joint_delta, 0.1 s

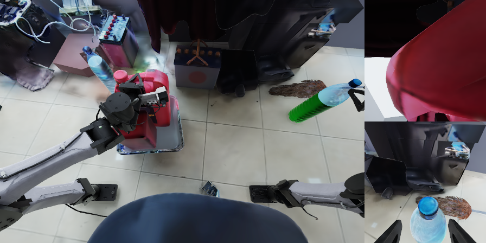R joints -54 92 87 -42 -60 -43, 351 -622 312, 90 25 -36, 26 -97 -2, 64. L joints -47 84 63 14 -43 85, 387 158 328, 99 -7 -10, -10 4 -99, 13. Camera 53 -2 749, 37 1 -93, 1 -100 -1

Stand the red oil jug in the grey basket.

R500500500499500500499 L500484457584499489487
